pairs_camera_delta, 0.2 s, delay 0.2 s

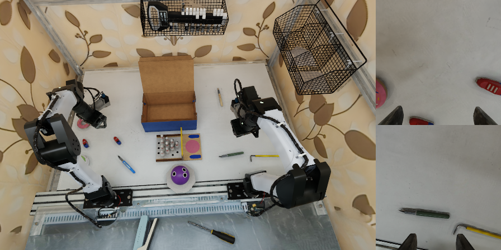R 219 26 831, -5 32 94, 95 -27 14, 40. L -424 -11 929, 10 41 91, 85 43 -29, 73. Camera 889, -1 -48 -88

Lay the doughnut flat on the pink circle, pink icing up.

R: position x=+0 y=+0 z=+0 rotation rx=+0.0 ry=-0.1 rz=+0.0 grip=-1 | L: position x=-65 y=-21 z=+10 rotation rx=-3.4 ry=-8.6 rz=-11.9 grip=+11
